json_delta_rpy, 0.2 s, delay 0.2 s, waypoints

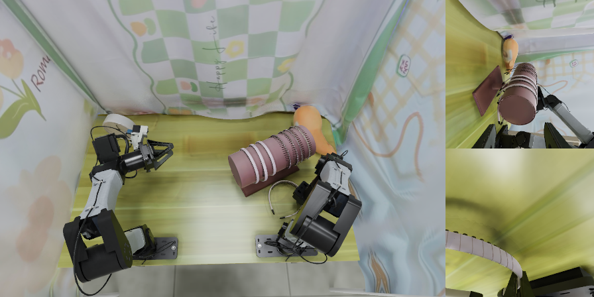R 117 -292 37, -20 22 -95, -70 -71 -1, 5. L 276 141 199, 41 -90 -18, -2 -21 98, 48. Camera -111 -38 954, 46 1 -89, -2 -100 -2

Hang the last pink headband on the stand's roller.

{"right": {"position": {"x": -14.2, "y": -39.6, "z": 95.6}, "rotation": {"roll": -21.2, "pitch": -15.9, "yaw": 13.8}, "grip": 0.00}, "left": {"position": {"x": 20.8, "y": -18.7, "z": 1.8}, "rotation": {"roll": -3.2, "pitch": -5.3, "yaw": -2.0}}}
